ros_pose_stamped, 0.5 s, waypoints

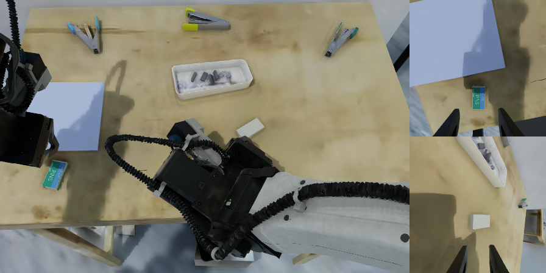R 297 -58 44, 80 -21 -56, 39 -52 76, 25. L 278 257 92, 28 -6 -96, -18 -98 0, 44. Camera 57 5 555, 45 0 -89, 0 -100 1
right_pose: {position: {x: 0.2971, y: -0.0583, z: 0.0439}, orientation: {x: 0.795, y: 0.384, z: 0.356, w: 0.305}}
right_gripper: {position: 0.0251}
left_pose: {position: {x: 0.2779, y: 0.2567, z: 0.0924}, orientation: {x: 0.985, y: -0.091, z: 0.146, w: 0.016}}
left_gripper: {position: 0.0444}

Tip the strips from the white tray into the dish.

right_pose: {position: {x: 0.2872, y: -0.0866, z: 0.1083}, orientation: {x: 0.794, y: 0.365, z: 0.368, w: 0.317}}
right_gripper: {position: 0.0264}
left_gripper: {position: 0.0454}
